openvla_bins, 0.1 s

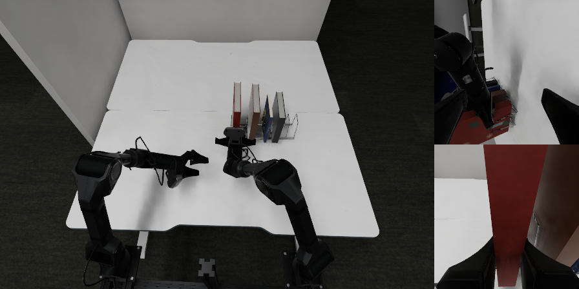R 80 -60 1060, 8 -65 75, 100 4 -7, 27. L -64 87 957, 92 16 36, -39 53 76, 98. Camera 964, -2 -55 -84

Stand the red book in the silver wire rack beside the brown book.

128 128 129 128 128 128 0 128 128 128 128 128 128 251
